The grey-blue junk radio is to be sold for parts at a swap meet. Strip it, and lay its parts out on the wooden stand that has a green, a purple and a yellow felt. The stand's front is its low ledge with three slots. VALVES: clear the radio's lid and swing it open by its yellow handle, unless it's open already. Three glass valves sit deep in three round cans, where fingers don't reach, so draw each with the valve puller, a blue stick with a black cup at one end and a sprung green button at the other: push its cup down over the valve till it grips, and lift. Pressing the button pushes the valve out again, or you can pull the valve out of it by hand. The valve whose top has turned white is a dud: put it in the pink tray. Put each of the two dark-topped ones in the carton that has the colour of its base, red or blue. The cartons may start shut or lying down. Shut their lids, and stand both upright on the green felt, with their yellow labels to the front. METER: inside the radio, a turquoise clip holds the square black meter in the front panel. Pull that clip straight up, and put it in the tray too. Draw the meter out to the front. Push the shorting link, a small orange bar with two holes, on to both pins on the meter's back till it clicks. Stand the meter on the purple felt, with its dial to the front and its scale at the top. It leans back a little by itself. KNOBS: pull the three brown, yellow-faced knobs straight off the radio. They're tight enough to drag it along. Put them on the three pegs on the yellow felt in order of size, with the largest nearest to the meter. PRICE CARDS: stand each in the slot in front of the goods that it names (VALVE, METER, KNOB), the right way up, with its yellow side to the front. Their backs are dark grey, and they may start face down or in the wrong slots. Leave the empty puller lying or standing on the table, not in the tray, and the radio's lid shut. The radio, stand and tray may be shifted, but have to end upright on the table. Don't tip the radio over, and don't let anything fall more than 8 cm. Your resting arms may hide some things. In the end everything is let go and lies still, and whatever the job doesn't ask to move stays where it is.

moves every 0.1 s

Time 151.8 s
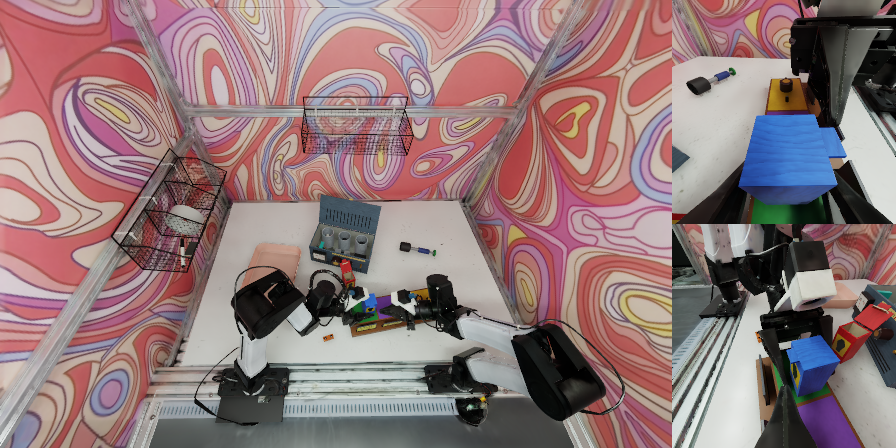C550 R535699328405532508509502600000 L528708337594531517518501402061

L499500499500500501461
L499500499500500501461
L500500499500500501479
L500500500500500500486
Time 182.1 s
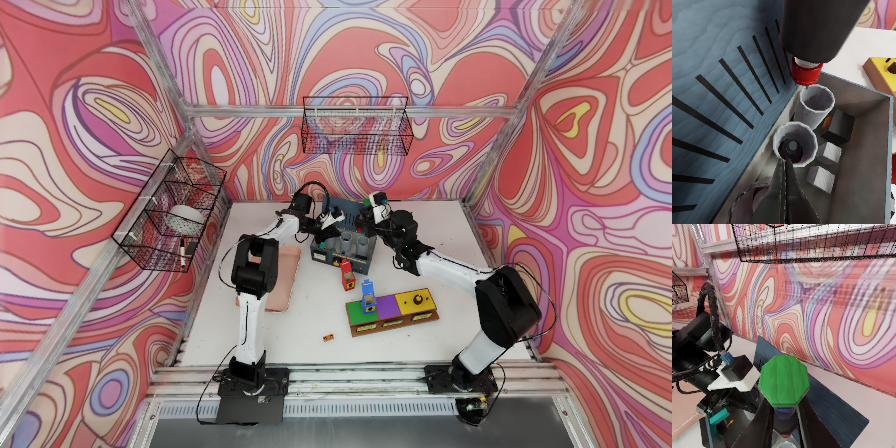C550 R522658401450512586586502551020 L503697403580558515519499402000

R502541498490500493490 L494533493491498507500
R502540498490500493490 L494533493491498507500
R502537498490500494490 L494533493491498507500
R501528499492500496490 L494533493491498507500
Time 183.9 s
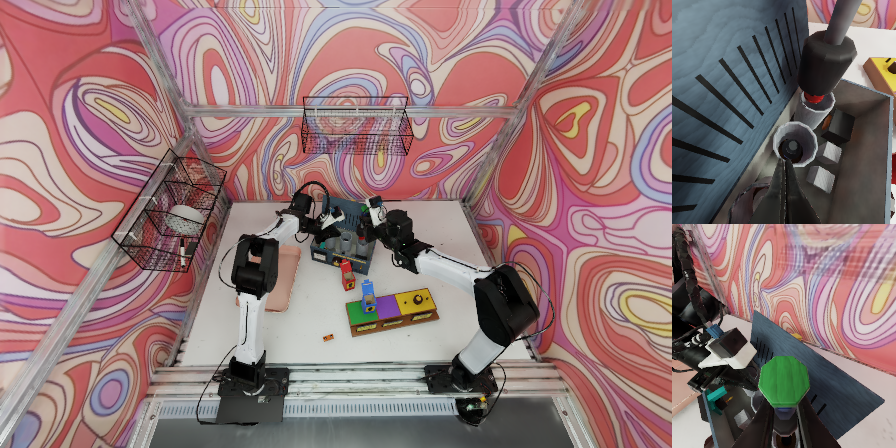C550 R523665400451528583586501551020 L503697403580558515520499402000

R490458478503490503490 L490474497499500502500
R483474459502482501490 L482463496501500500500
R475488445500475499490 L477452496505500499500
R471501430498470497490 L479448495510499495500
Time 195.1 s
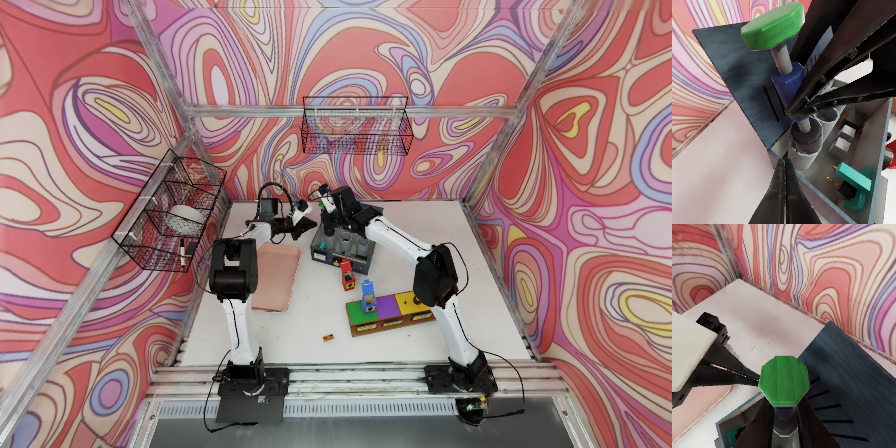C550 R489678412450559564579501561020 L480690410586537535537501407000

R499503501
R500504500502500502490
R501506498502500502490
R502505496502500502490
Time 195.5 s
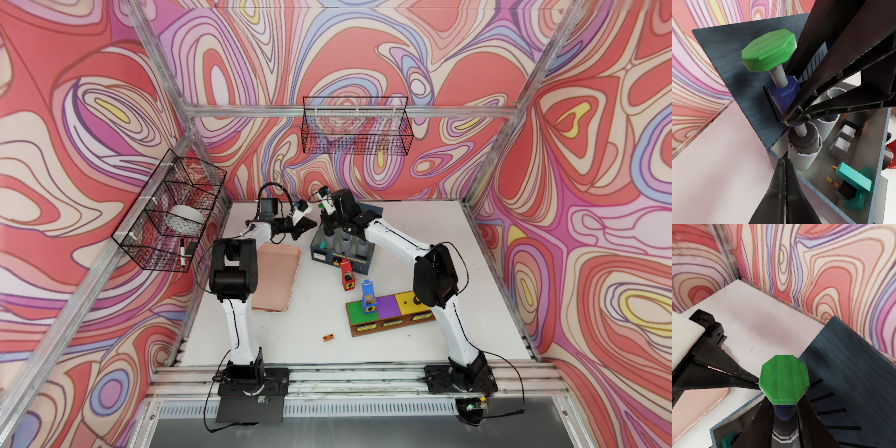C550 R488680413450557565579500561020 L480690410586537535537501407000

R503497496504499504490
R503497495505499505490
R504498494506499505490
R504498494506500505490
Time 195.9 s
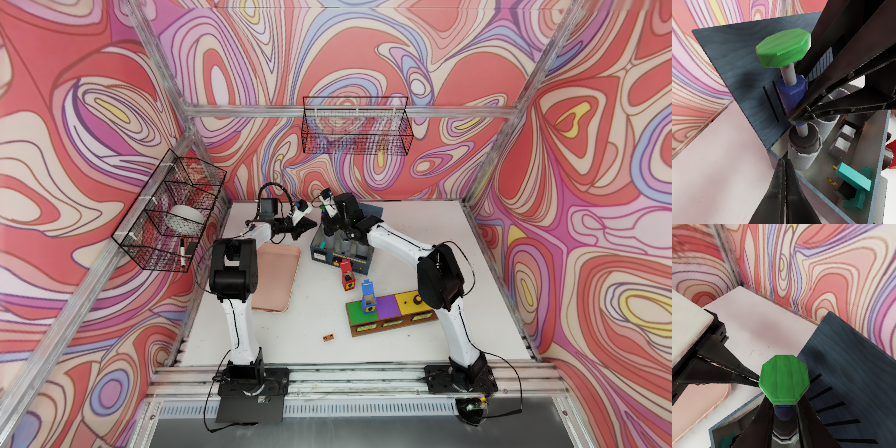C550 R489680412447551568579501561020 L480690410586537535537501407000

R504498494506500505490
R504499494506499506490
R504499494507499506490
R504499493507499506490
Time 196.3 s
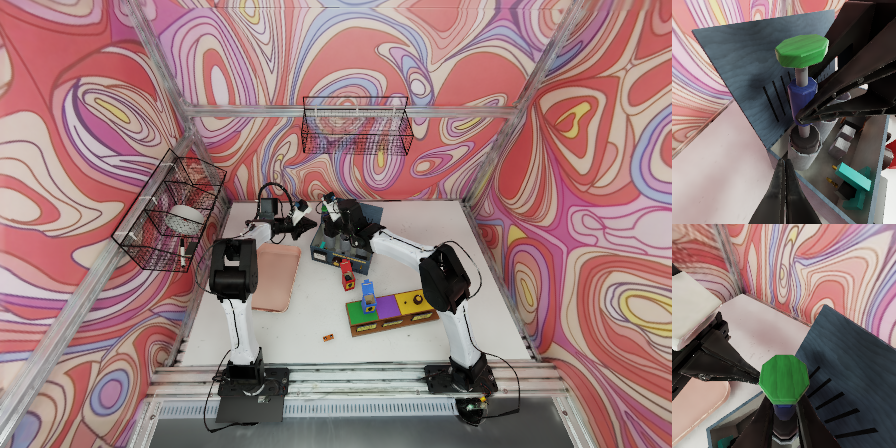C550 R490681411445544571579501561020 L480690410586537535537501407000

R505499494506500505490
R504498494506500505490
R504498494506499505490
R504497493506499505490
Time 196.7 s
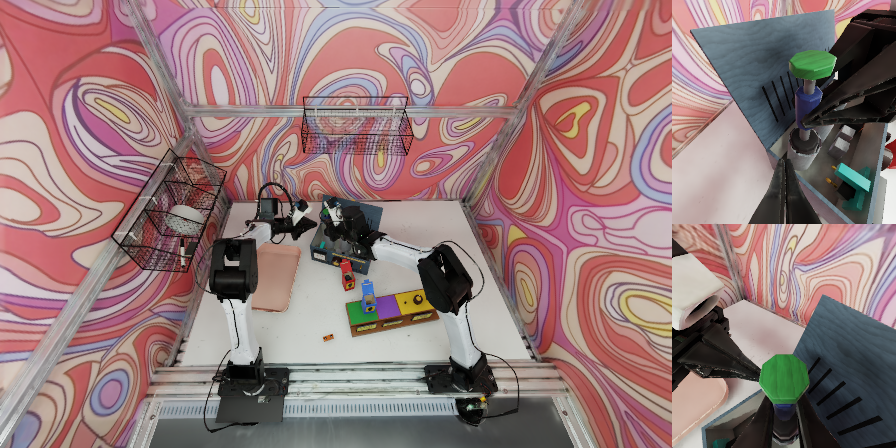C550 R491683410443537573579501561020 L480690410586537535537501407000

R504498494506499505490
R505497494505499504490
R504500495504499503490
R503503496502500502490
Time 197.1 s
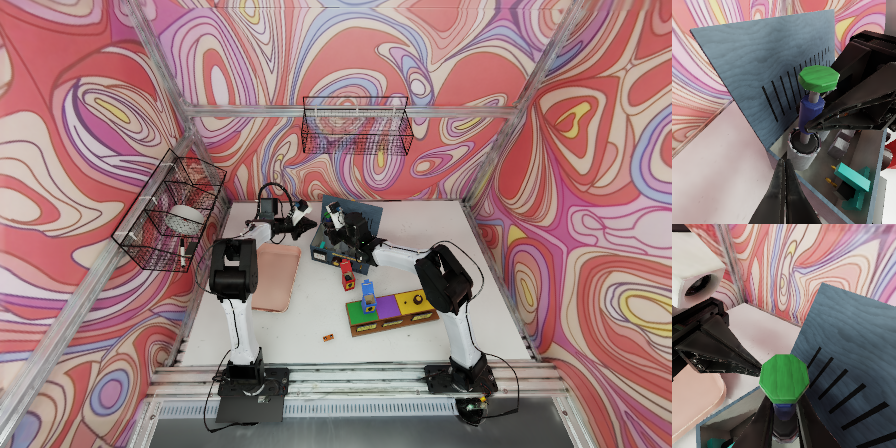C550 R492685409442532574579501561020 L480690410586538535537501407000

R503501497
R502500498
R501500498
R501500497
R501500497
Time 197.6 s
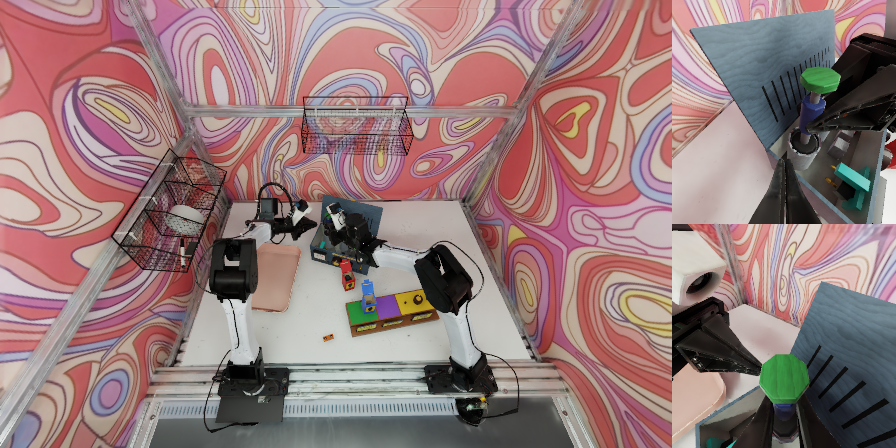C550 R492686409441531575579501561020 L480690410586538535537501407000

R501500497
R501500498
R501499498
R501499498
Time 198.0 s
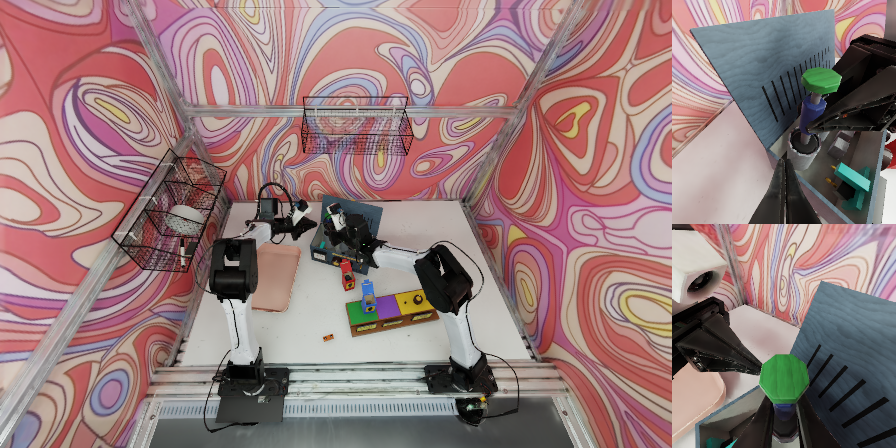C550 R492686408441531575579501561020 L480690410586538535537501407000

R501499498
R501499499
R501499499
R501499499
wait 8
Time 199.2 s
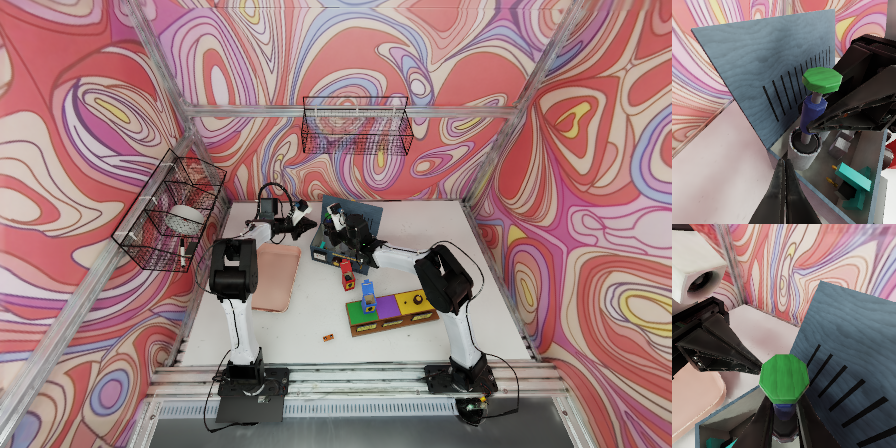C550 R492686408441531575579501561020 L480690410586538535537501407000

R502510498498499498490 L505505502
R503520497496499497490 L510511504501500500500
R504536495493499494490 L510518503500500501500
R505552494489499491490 L509525501498500501500
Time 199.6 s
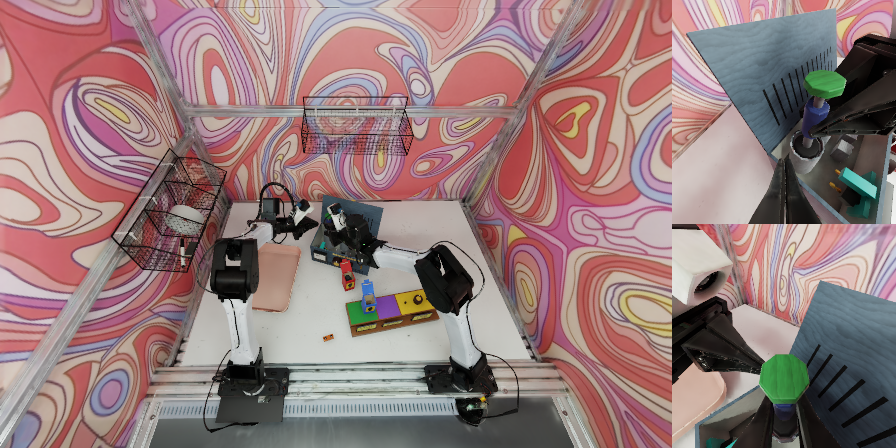C550 R492686408441531575579501561020 L482690411586538535537502407000

R506562493487499489490 L503537497493499502500
R507572491485499488490 L498546494488497502500
R507576491484499487490 L497545491488497503500
R508580490483499486490 L496543490488497502500
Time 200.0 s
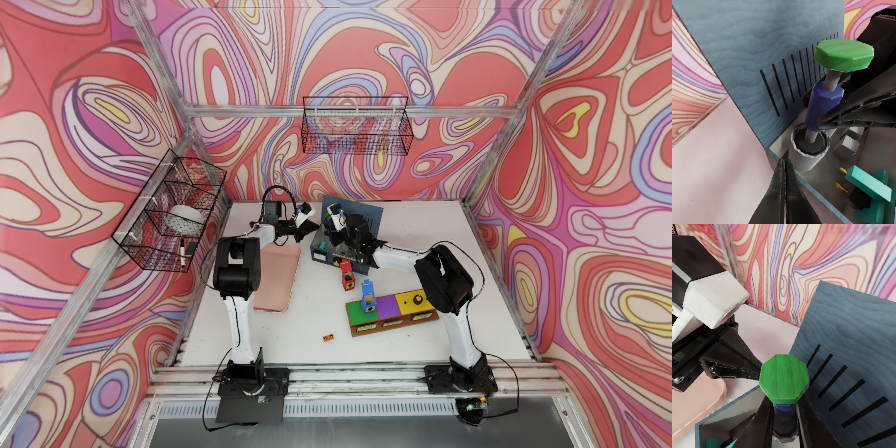C550 R492686408441531575579501561020 L482695411585540535538500407000

R508580490483499486490 L497541490488497503500
R508580490483499486490 L497540490488497503500
R508579490483499486490 L497540490488497503500
R508579490483499486490 L497540490488497503500
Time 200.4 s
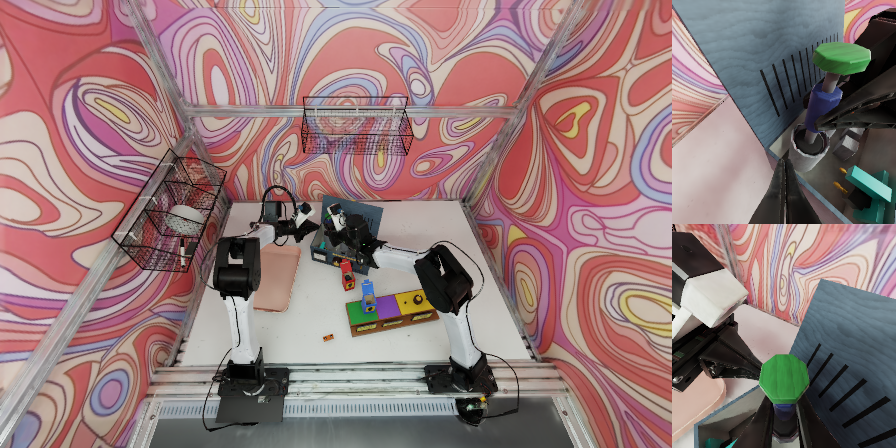C550 R492686408441531575579501561020 L482695411585539535538500407000

R508576490484499487490 L497540490488497503500
R508575490484499487490 L497539490488498503500
R508575490484499487490 L497539490488498503500
R508575490484500487490 L497539490488498503500
R510582488482500485490 L497539490488497503500
R511589486480499484490 L497540490488497503500
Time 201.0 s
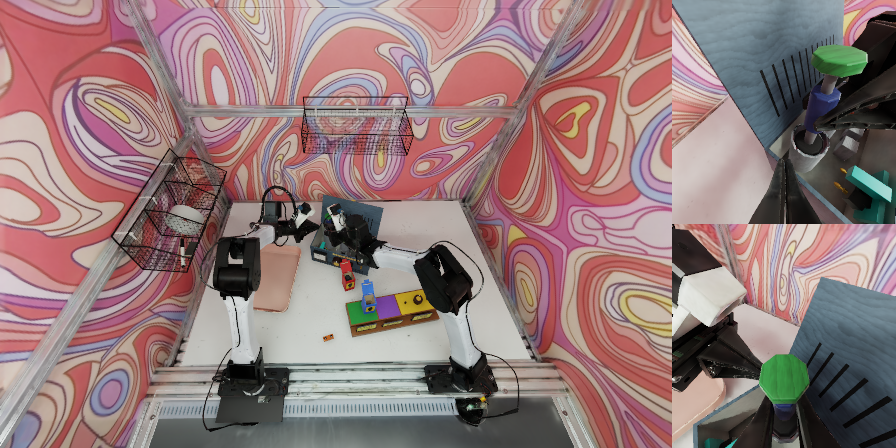C550 R492686408441531575579501561020 L482695411585539535538500407000

R513596484479499483490 L497539490488497503500
R515602482477499481490 L497539490488498504500
R515600481477499482490 L497539490487498504500
R516598480477499481490 L497539490487498504500
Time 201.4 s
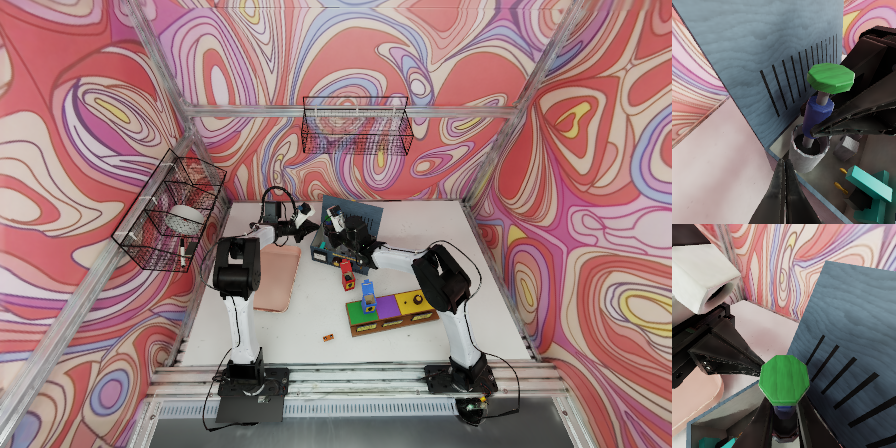C550 R492689408442533574579501561020 L482695411586538535538500407000

R516598480477500481490 L497539490487498504500
R516598480477499481490 L497539490487498504500
R517598480477500481490 L497539490487497504500
R516598480477499481490 L497539490487497504500
R516598480477500481490 L497539490487498504500
R516598480477499481490 L497539490487498504500
R517598480477499481490 L497539490487498504500
R516598480477499481490 L497539490487498504500
R516598480477499481490 L497539490487498504500
R517598480477500481490 L497539490487498504500
R516598480477500481490 L497539490487498504500
R517598480477500481490 L497539490487498504500
R516598480477499481490 L497539490487497504500
R516598480477499481490 L497539490487497504500
R516598480477499481490 L497539490487498504500
R516598480477500481490 L497539490487498504500
R516598480477499481490 L497539490487498504500
R516598480477499481490 L497539490487498504500
R516598480477499481490 L497539490487498504500
R517598480477500481490 L497539490487498504500
R516598480477500481490 L497539490487498504500
R500500500500500500490 L497539490487498504500
L497539490487497504500
R500504500 L497539490487497504500
R500505500 L497539490487498504500
R500505500 L497539490487498504500
R499505501501500500490 L497539490487498504500
R498505503502500502490 L497539490487498504500
R497505504503500503490 L497539490487498504500
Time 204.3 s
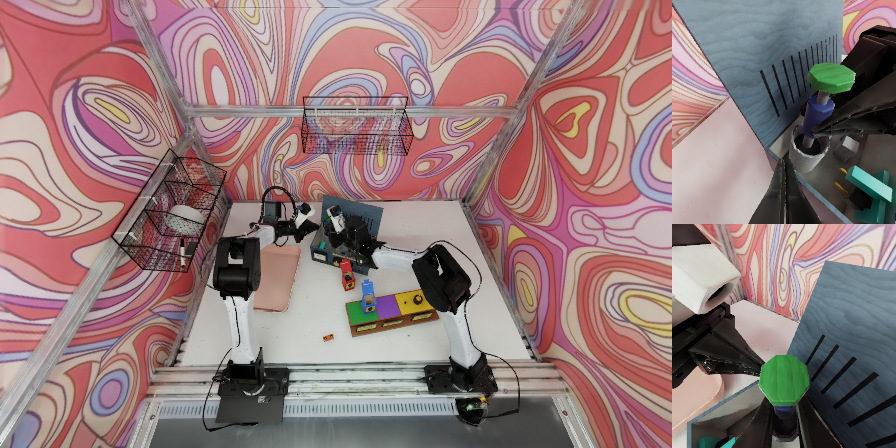C550 R492689408442533574579501561020 L482695411586538535538500407000

R496505505505500504490 L497539490487498504500
R496505505505500503490 L497539490487498504500
R496504506504500503490 L497539490487498504500
R495497506504500503490 L497539490487498504500
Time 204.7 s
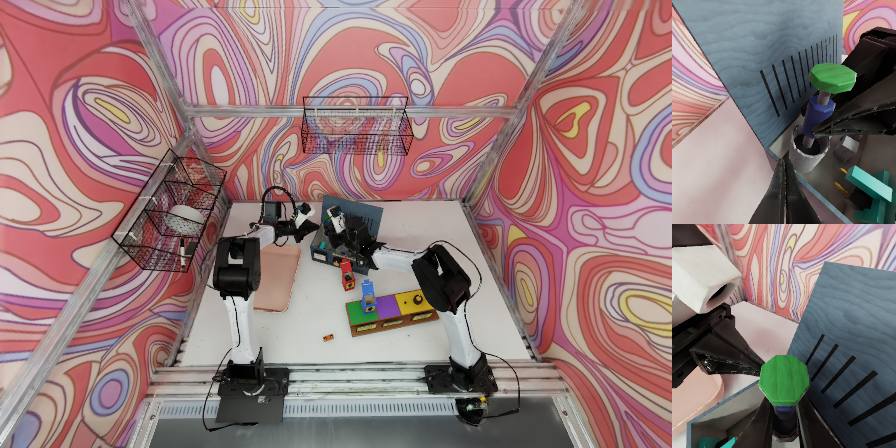C550 R492689408442532575579501561020 L482695411586538535538500407000

R495489506504500502490 L497539490487497504500
R495480506504500502490 L497539490487497504500
R495471506504500503490 L497539490487498504500
R496461505504500502490 L497539490487498504500
R496451505504500503490 L497539490487498504500
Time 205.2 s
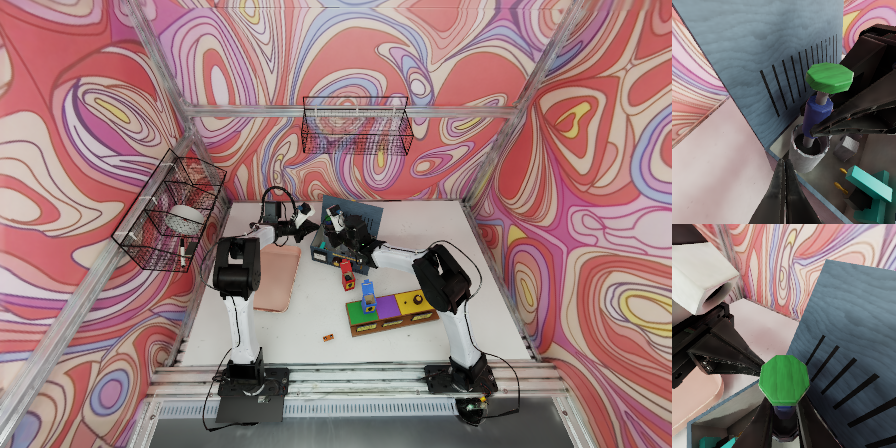C550 R492689408442535574579501561020 L482695411586538535538500407000

R497441504504499503490 L497539490487498504500
R497431503505499504490 L497539490487498504500
R498428502507499505490 L497539490487497504500
R497429504509500507490 L497535491489498503500
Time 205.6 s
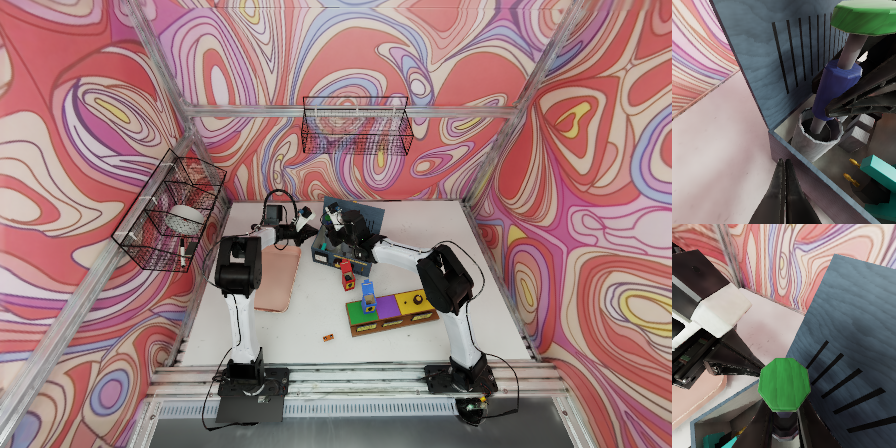C550 R493689407444544571579501561020 L481701410584543534540494408000

R495428506512500509490 L500515493495500501500
R494428508514500511490 L501499499
R493428509515500512490 L502494501503501499500
R493428509516500512490 L502494501503501499500
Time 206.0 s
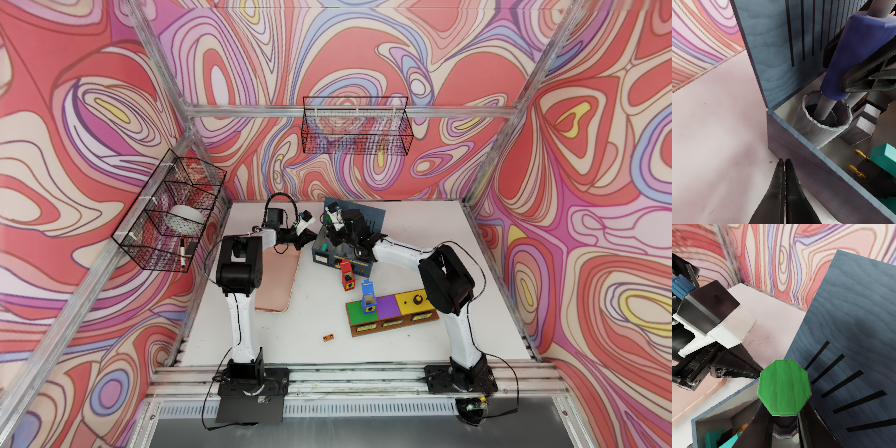C550 R493689407445547569579501561020 L481707408582547532541489410000

R493427510516500512490 L502494501503501499500
R492429510516500512490 L502494501503501499500
R492429511516500512490 L502494501503501499500
R492427511517500513490 L502495500
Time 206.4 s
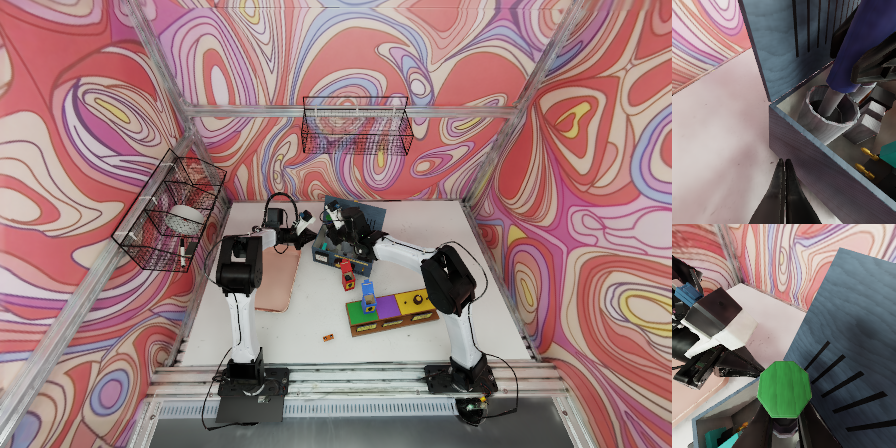C550 R493685407445547569579501561020 L481706408583546532541490409000

R492434510516500512490 L502495500
R493449508513500510490 L501495499
R493465508511499509490 L502496499
R492472508510499508490 L502497498
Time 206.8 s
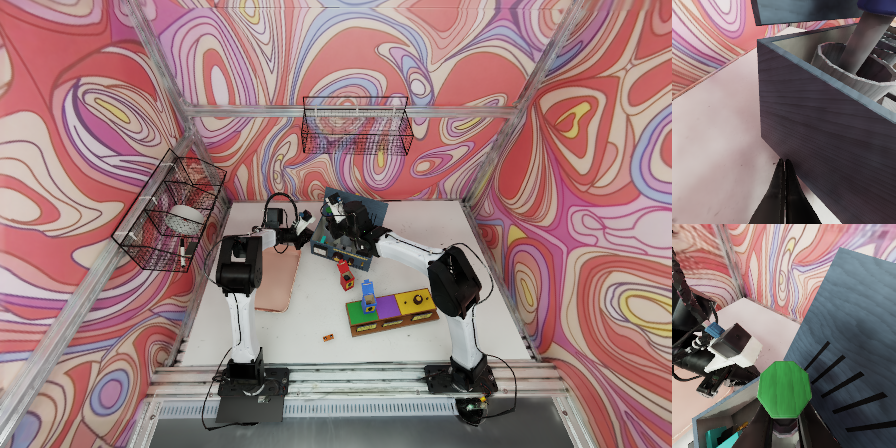C550 R493677407445542572579501561020 L481706409582546533541491409000

R492473508510499508490 L502497498
R492472508510499508490 L502497498
R492473508510499508490 L502497498
R492473508510499508490 L502497498
R492473507510499508490 L502497498
R492473507510499508490 L502497498
R493473507509499508490 L502497498
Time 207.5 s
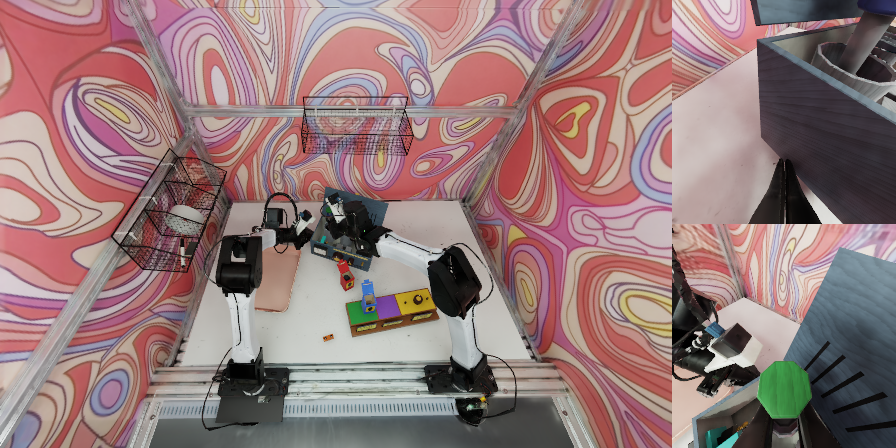C550 R493677407444542572579500561020 L480706409582546533541492409000

R493474507509499508490 L501498498
R493475507509500508490 L502499497
R494476507508500508490 L503500497
R495478507508500507490 L503501497
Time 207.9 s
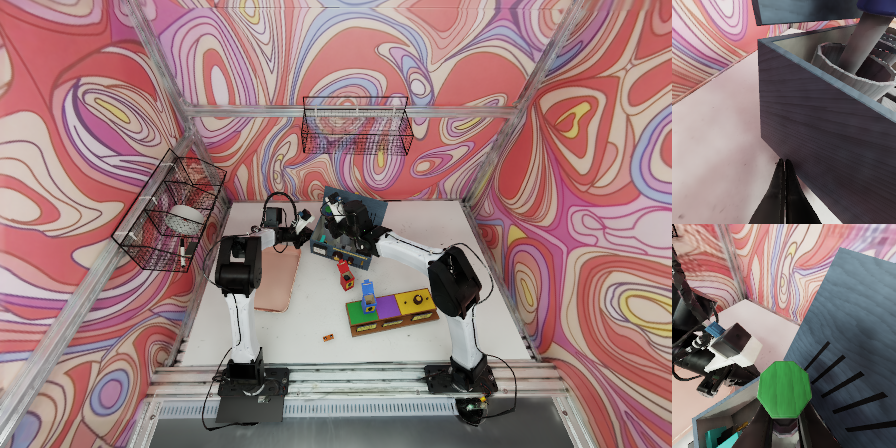C550 R493676407444541572579500562020 L480705409582545534542492409000

R495482507508500507490 L504502497
R495486507508500507490 L503502497
R495491507508500507490 L503502497
R495495507508500507490 L503502497
R495500507508500507490 L503501497
R495504507508500507490 L503502497
R495509506508500507490 L503502496
R494513506507500507490 L503502496
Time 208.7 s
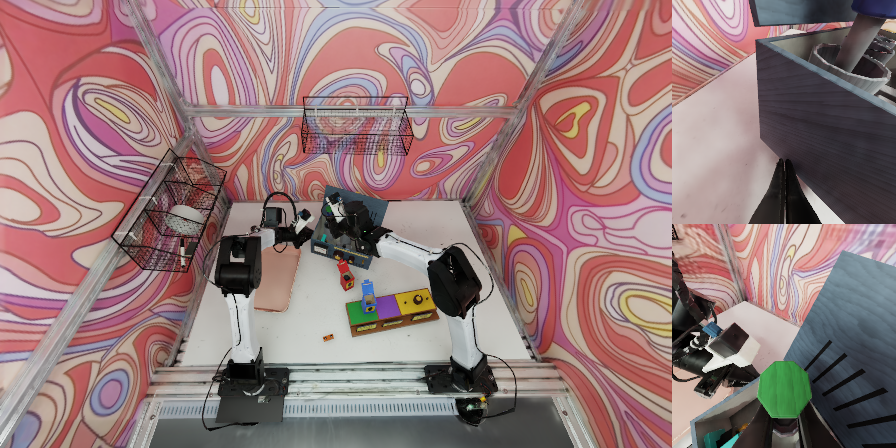C550 R493676408443539573579500561020 L480705410582545535542493410000

R494517505506500506490 L504502496
R494521504505500505490 L505502496
R494525504505500505490 L505502496
R494530504504500504490 L506502495
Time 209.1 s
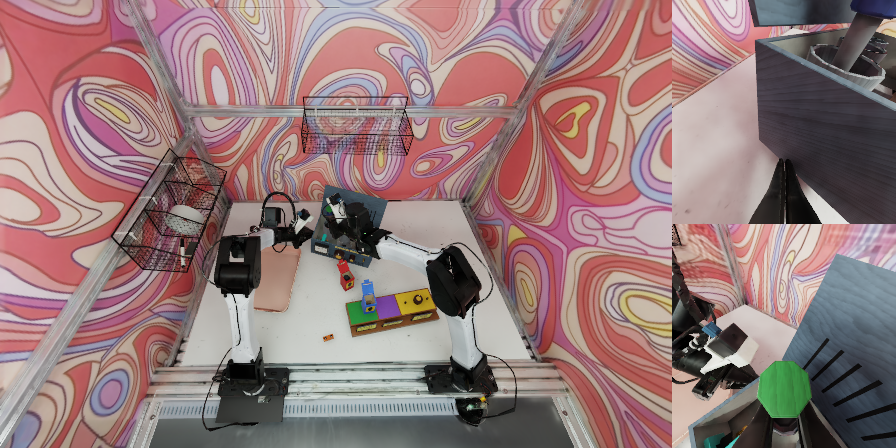C550 R493676408443536573579500561020 L479705410582545535543493410000

R494534503503500504490 L507502495498502499500
R495537502502500503490 L508502494498503499500
R495539500 L509501494498503498500
R495540499 L510500493498504498500
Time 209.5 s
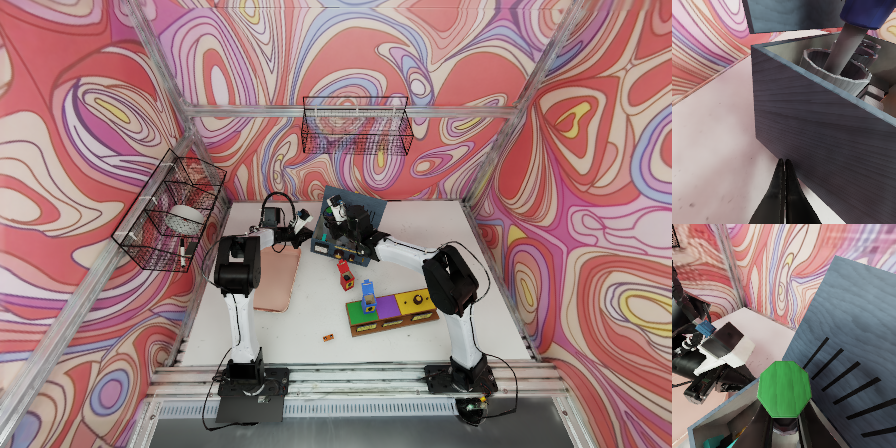C550 R493678410442533575579500561020 L478706410580547536544493411000

R495538498 L511499493498504498500
R495536497 L511499493498504497500
R495534496 L512499493499504497500
R495533496 L512498494499504497500
